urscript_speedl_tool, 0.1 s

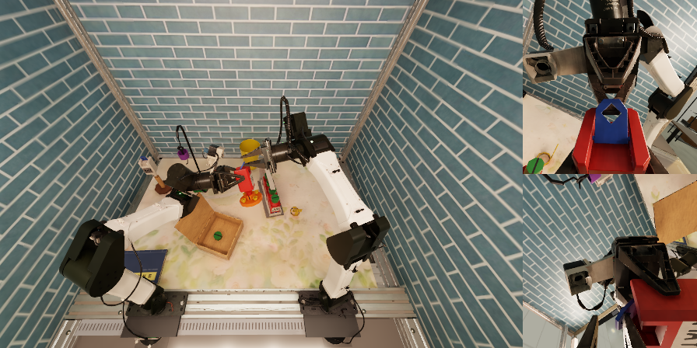R -46 406 395, -96 26 -6, 25 82 -52, 25. L -60 452 370, 99 -17 3, -6 -50 -86, 46. Camera 801, 1 77 64, 100 -1 0

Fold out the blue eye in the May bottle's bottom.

speedl(in_tool([0.006, -0.006, 0.021, 0.02, 0.02, 0.00]), a=5) # right
rq_move(191) # right
speedl(in_tool([0.000, 0.000, 0.000, 0.00, 0.00, 0.00]), a=5) # left
rq_move(160) # left
